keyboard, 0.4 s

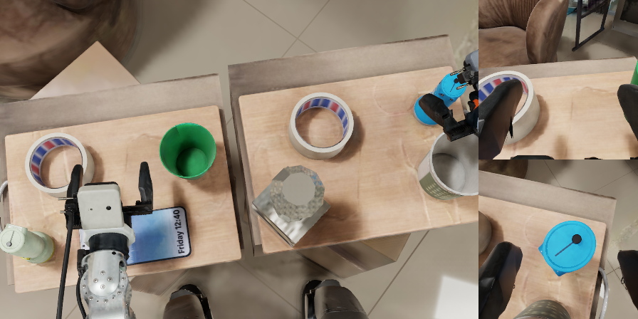R 288 786 286, -25 73 64, 93 1 36, 76. L -173 816 188, -11 29 95, 99 9 9, 76. Camera 920, 0 97 24, 100 0 0

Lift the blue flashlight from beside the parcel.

R> a2 f8 w6
